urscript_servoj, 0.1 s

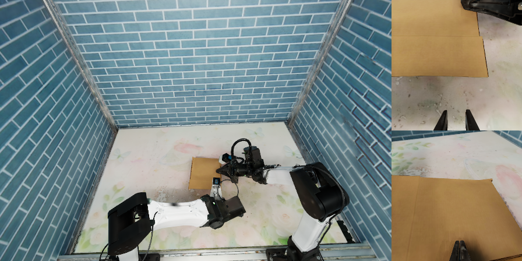R joints 19 102 47 15 -48 -34, 347 -56 87, 24 87 -43, 97 -26 1, 0. L joints -73 102 66 -36 -36 -60, 205 -23 80, 63 -7 -78, -8 -100 2, 20. Camera -115 43 857, 69 0 -72, -3 -100 -3
servoj([0.3338, 1.7855, 0.8174, 0.2629, -0.8374, -0.5911]) # right
rq_move(255) # right
servoj([-1.2751, 1.7881, 1.1606, -0.6297, -0.6213, -1.0532]) # left
rq_move(200) # left

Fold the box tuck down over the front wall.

servoj([0.3519, 1.8400, 0.8536, 0.2279, -0.7831, -0.5975]) # right
servoj([-1.2556, 1.8354, 1.2917, -0.7686, -0.5362, -1.0598]) # left
rq_move(201) # left
